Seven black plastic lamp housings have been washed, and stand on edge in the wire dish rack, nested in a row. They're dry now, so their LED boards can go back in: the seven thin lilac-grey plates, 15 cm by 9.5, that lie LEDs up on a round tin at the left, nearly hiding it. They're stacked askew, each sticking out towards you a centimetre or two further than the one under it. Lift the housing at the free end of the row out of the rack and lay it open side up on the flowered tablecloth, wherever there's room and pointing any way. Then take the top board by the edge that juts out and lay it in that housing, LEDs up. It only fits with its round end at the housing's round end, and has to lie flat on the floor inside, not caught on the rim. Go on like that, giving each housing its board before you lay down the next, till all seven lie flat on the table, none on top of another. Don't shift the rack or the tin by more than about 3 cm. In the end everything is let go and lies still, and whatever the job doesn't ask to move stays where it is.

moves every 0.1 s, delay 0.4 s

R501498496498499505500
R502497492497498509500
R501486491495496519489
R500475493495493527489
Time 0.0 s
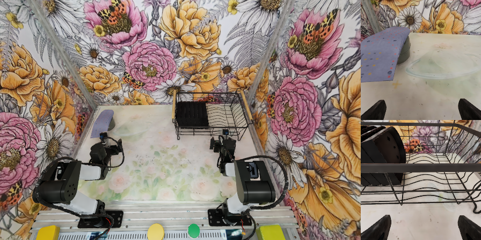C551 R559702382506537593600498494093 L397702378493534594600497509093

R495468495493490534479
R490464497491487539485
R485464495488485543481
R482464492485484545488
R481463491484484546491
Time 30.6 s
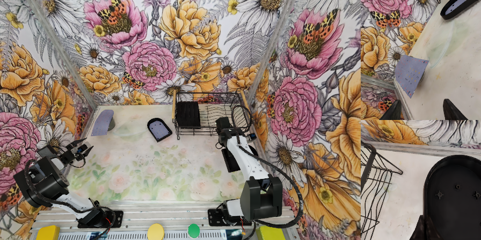C551 R573690349554582520519511402004 L369693369543527586549573453055

R510524479492504492497 L513504498503505501500
R508513488495502492497 L509499499503504501500
R508504491496501493497 L506495502503504501500
R507493497498500493497 L507496501502504500500
R507488500499500493497 L507498500501503499500
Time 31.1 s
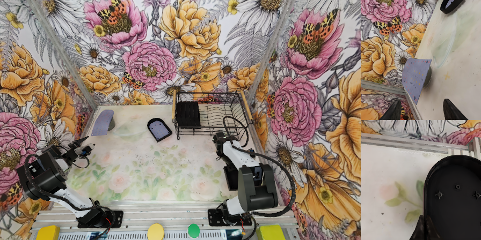C551 R576706334560580495506489401004 L369695373543522587539583460055

R507488498498500493497 L509500498500504498500
R507488497498500493497 L509501498499504498500
R507489496497499493497 L510502498499504497500
R507490494496499493497 L510502497499503497500
R507490494496499493497 L510503497499503497500
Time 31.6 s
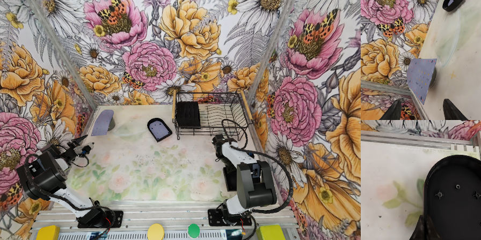C551 R576707336560580497505492400004 L368693374543520588536586463055

R508490494496499493497 L510503497498504497500
R508489493496499493497 L511504496498504497500
R507490493496499493497 L511505496498504496500
R508490493495499493497 L511504496498504496500
R508489493495499493497 L511504496498504496500
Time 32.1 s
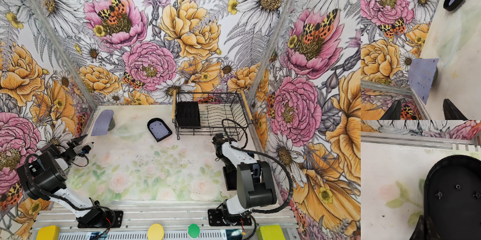C551 R576707336560580497505493400004 L368692374542520588535586464055

R508489493495499493497 L511504496498504496500
R508489493495499493497 L511504496498504496500
R507489493495499493497 L511504496498503496500
R508489493495499493497 L510504497498503497500
R507491492495499493497 L508505497498502497500
R506492490494500494497 L507505496498502497500
R506493490494500494497 L507505496498502497500
R506493490494500495497 L507505496498502497500
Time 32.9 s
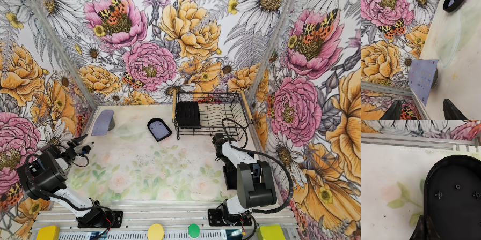C551 R576707337560580498505494400004 L369692375544520588535586463055

R508500483493499491497 L512515496498503498500
R510507476492498488497 L517525497499504500500
R510514476492498488497 L518528503504505505500
R509517480493499490497 L515524509510506511500
R508514489496500492497 L507510519517505518500
R507512492497500493497 L501499525522504523500
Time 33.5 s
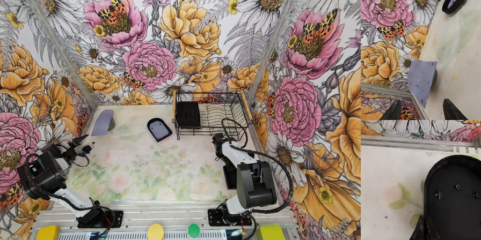C551 R577707336563578498506493400004 L371695374545520587536585462055

R506507491497500494497 L499493524522502522500
R506502491496499494497 L496490523521500521500
R503500495498500497497 L495490518518498518500
R501501499499500499497 L495492516515497515500
R501501498 L494494514513497513500
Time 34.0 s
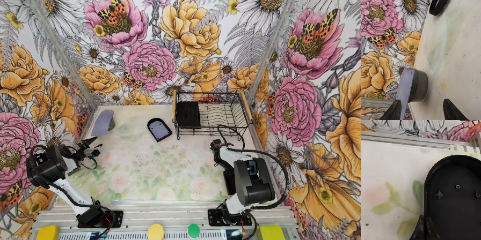C551 R577714333565576497505491401004 L376704380551516585521593470055

R502500495497500499497 L495495514512497512500
R502500493496500499497 L495495511509497510500
R502500492495500498497 L495495508506497507500
R502500491495500498497 L492490506505496505500
R502500491495500498497 L489486505505495504500
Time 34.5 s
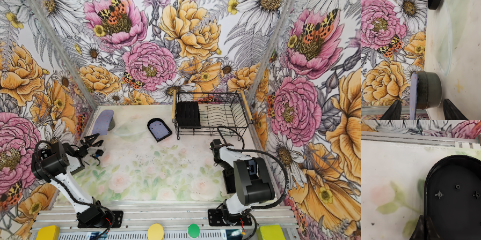C551 R577714335565576500506495400004 L376703385550510586506599485055

R502500491495500498497 L490487505505495504500
R502500491494500498497 L492488505504496503500
R502500490494500498497 L492489505504496503500
R502500490494500498497 L492490504503496503500
R502499490495500498497 L493490504503496502500
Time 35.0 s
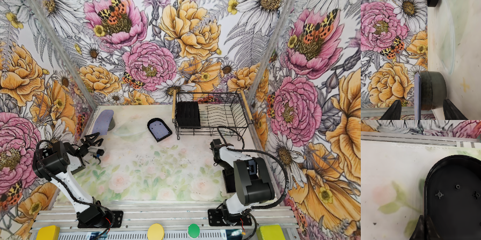C551 R577714336565576501506496400004 L376703386550509586502599489055

R502499490494500498497 L493491504503496502500
R502499490494500498497 L493491504503496502500
R502499490495500498497 L493491504503496502500
R502499490494500498497 L493492504502496502500
R502499490495500498497 L493492504502496502500
R502499490494500498497 L493492504502496502500
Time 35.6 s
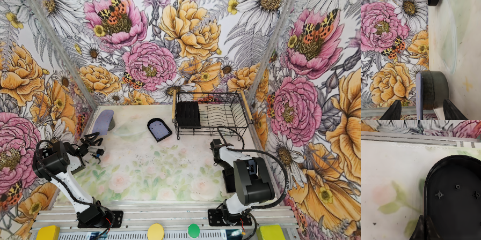C551 R577715336565576500506496400004 L376702386550508586502599490055

R502499490494500498497 L493492504502496502500
R502499490495500498497 L493492504502496502500
R502499490494500498497 L493492504502496502500
R502499490494500498497 L494492503502497502500
R502499490494500498497 L495493502502498501500
R502499490494500498497 L497493501
R502499490495500498497 L498493500
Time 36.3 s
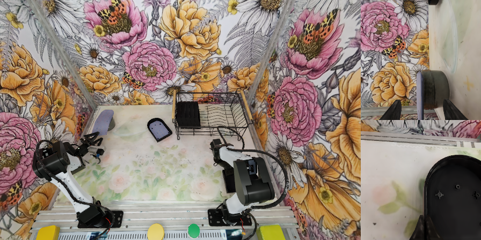C551 R577715336565576500506496400004 L375702386549508587501600490055

R502499491495500498497 L498494500
R502499492496500499497 L498494500
R502499493496500499497 L498494500
R502499493496500499497 L498494500
R502499493496500499497 L498494500
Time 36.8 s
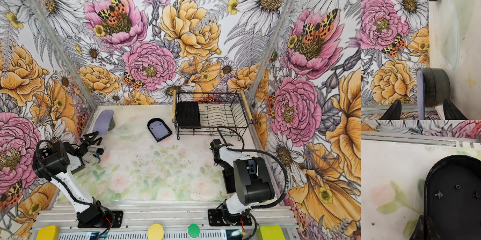C551 R577715335565576499506495400004 L375701387548508588501600490055

R502499493496500499497 L498494500
R502499493496500499497 L498495500
R502499494496500499497 L498496500
R502499495497500499497 L499497500
R501500496 L499497500
R501499497 L499497500
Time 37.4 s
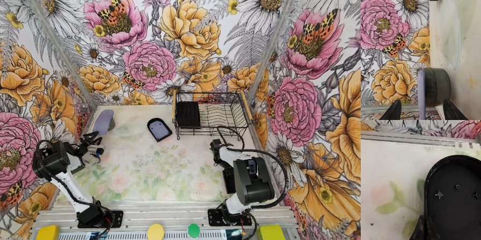C551 R577715335565576499506494400004 L375701387548507588501600491055

R501500498 L499497500
R501500498 L499497500
R501500498 L499498500
R501500498
R501500498
R501500498
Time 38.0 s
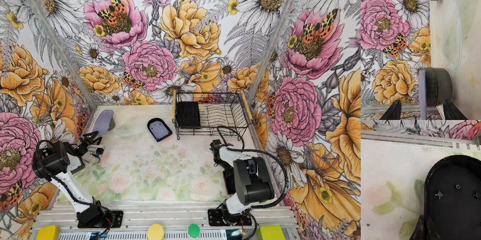C551 R577714334565576498505492400004 L374700387547507588501600492055

R501500498
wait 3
R501500499500500499519 L500500500500500500460
R501500499500500499519 L500500500500500500460
R501500500500500499514 L500500500500500500463
L500500500500500500484
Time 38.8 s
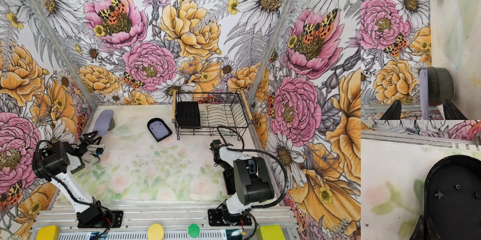C551 R577714334565576497505491401004 L374700387547507588501600492055

hold
hold
hold
L500502499
R496489501 L501493498500501499498
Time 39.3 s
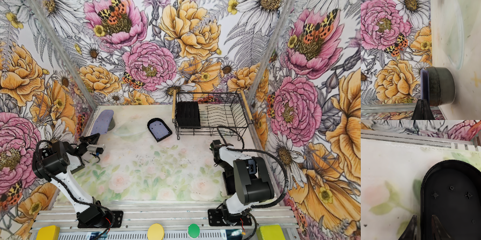C551 R577714333565576496505490401021 L374699387547506588500600493002

R491478502502501501500 L502484497502502498498
R488464502 L503478491502502496498
R487454503504501502500 L505475485502502494498
R485453511506500511500 L531479480498510493498
R482456518508500520500 L557486476495518491498
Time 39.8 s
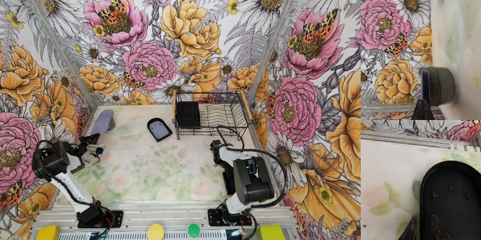C551 R577713333566575496506489401021 L374698387547506588501600493002

R477464535514495530514 L581492474492526491498
R474471547518491536514 L595498472490531491498
R470475554521485538518 L597503468489532493498
R466474562525480537511 L593506465489532495498
R464468565530475535513 L590507463489532496498
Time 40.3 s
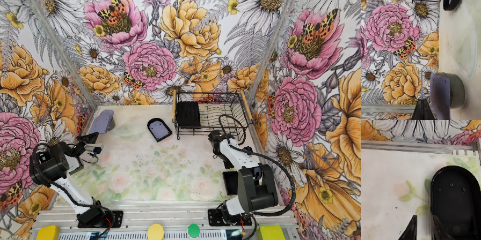C551 R572696342557582506507502400028 L384689382555503583508599492002

R464461568533472533508 L588509461489532496498
R466452568537469530506 L587506462490532498498
R466444569540467527500 L585502463492532499498
R467442566542466524500 L583503462493530500498
R468439564543465522500 L581504463493529501498
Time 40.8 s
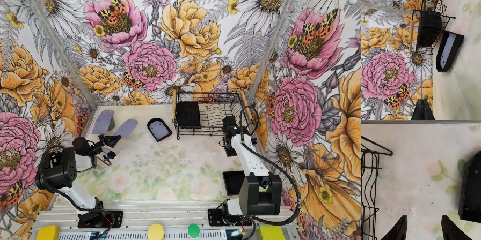C551 R565690357518594528515526405052 L421686372584505554507598480002

R469436560544465519500 L579507461493528503498
R470434556545464516500 L578509461493528504498
R471433551546464514500 L578510461494526505498
R473431547547464512500 L577511461495525505498
R473433546548464510500 L577515461496523507498
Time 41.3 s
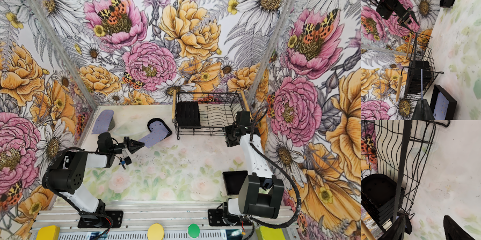C551 R558681375479579557527561425054 L456686358599508515497595470002

R472435544548463508500 L577517462497522507498
R469445545545466506500 L577516463499520507498
R466453544542469504500 L577516463500519507498
R467466544535477502500 L576518463502517507498
R467475543530482500500 L576519464503515507498
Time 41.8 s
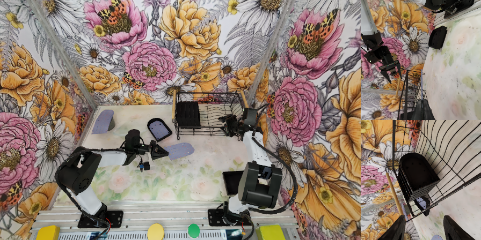C551 R551673391446550568531587461054 L489684342597512479482595474002

R472478536525488499500 L577521464505514505498
R479479531520492499500 L577523465505512505498
R487472520518494499500 L570526469505510503498
R493467513517495499500 L563528472505508503498
R495473505515495500500 L551531479505506502498
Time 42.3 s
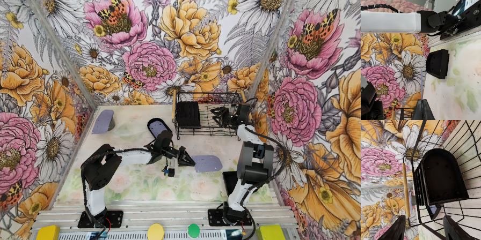C551 R542676408431533564532594486054 L522684328588518457474596486002

R494482500512495501500 L543534483504505502498
R494483500511495501500 L532535491502503501498
R494484499510495501500 L525536496501501500498
R494482500511495500500 L515529497
R494481500511495500500 L509519496
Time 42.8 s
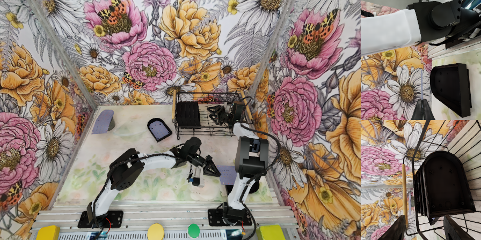C551 R540677412431531565533594490054 L548689318583521448474596497002

R495482500511495500500 L506509495
R494481500511495500500 L505505495501502498498
R494481500511495500500 L505506495
R494481500511495500500 L505506495
R494481500511495500500 L504507494
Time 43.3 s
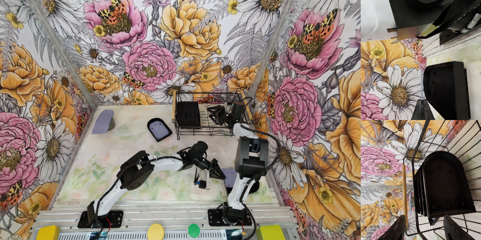C551 R540678411431531565532594489054 L553696319583523450472596496002

R494481500511495500500 L504508494
R494482499510495500500 L504508494
R494484499509495500500 L504508494
R495487499507496500500 L504509494
R496488499506497500500 L504508494
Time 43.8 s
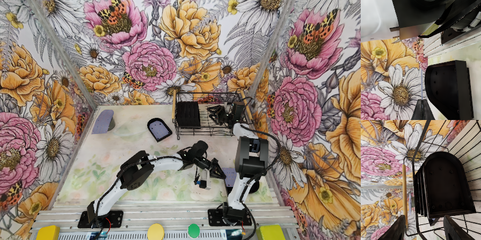C551 R540677412431530565532594490054 L553696319584522450473596497002

R497489499506497500500 L504508494
R497490499505497500500 L504508494
R497490499505497500500 L504508494
R497491499505498500500 L504508494
R497491499505498500500 L503509494
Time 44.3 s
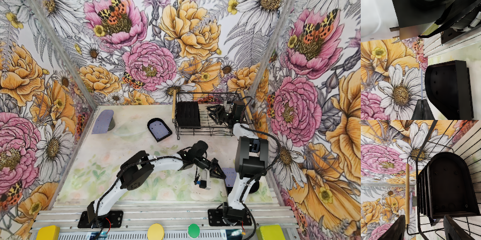C551 R539675412429528565532595494054 L553696319584522450473596497002

R498491499505498500500 L502508495
R498490500505498500500 L501505496
R498490500505498500500 L500502497
R498490499504498500500 L500500498
R497490499504498500500 L500501498
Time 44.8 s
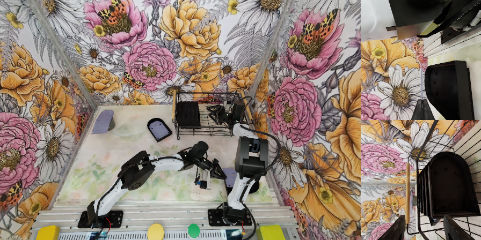C551 R539676412429528565532595495054 L554697318583522449473596497002

R497491499504498500500 L500501498
R498490499504498500500 L500501498
R498491499504498500500 L500501498
R498490499504498500500 L500501498
R498490499504498500500 L500501498
R498490499504498500500 L500501498
R497490499504498500500 L500501498
R498490499504498500500 L500500498
R498491500504498500500 L500499498
R498491500504498500500 L499499498
R495488508506498499500 L505507498500501498498
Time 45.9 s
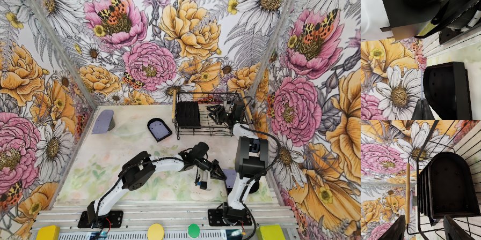C551 R539675412429527565532595495054 L554698318583522449473596497002

R491486516508498499500 L510515499501501497498
R483493528510498499500 L515523499
R478501538510498499500 L516527499
R475509541508500499500 L515521500
R474510542507501500500 L513515502
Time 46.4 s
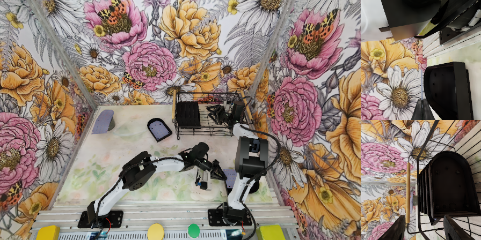C551 R538675412428527564532595496054 L555699318583521449475597499002

R478502536508502500500 L508505503
R482494531508503500500 L504500503
R486490523507504500500 L501499502
R488488520507504500500 L501498502
R493489515506503500500 L501499502
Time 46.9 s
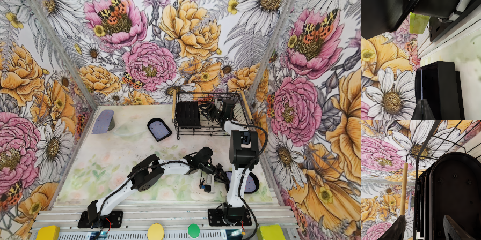C551 R526683424425524561532595502054 L561709318583520447476597499002

R498490513505503500500 L501499502
R503502508501503500500 L501499502
R505512505498503500500 L501499502
R504511505498503500500 L501499502
R504510505498503500500 L501499502
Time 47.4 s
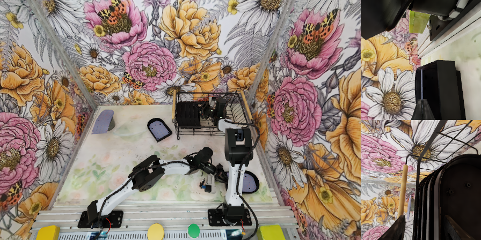C551 R520683428425523562532595503054 L561709318583520447476597500002

R504508504
R504506504
R503506504
R503506504
R503506503
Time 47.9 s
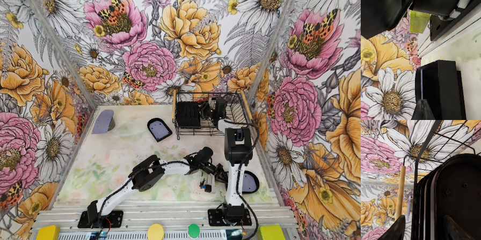C551 R520684428426524563532595502054 L561709318583520448476597499002

R503506503
R503506503
R503506503
R503506503
R503506503
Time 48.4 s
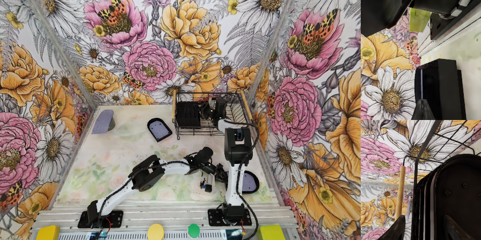C551 R521684428426524563532595501054 L561709318583520448475597498002

R502505503
R502502502
R502500501
R501498501
R501498501
R501498501
R501498501
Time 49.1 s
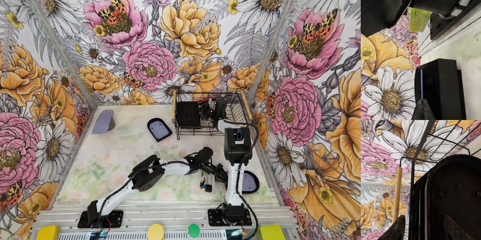C551 R521686429427525564532595500054 L561709318583520448475597498002

R501498501
R501498501
R501498501
R501498501
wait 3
R500499500501500500460 L499499500500499500514
R500500500501500500460 L499499500500499500507
R500500500500500500466 L499500500
R500501500500500500485
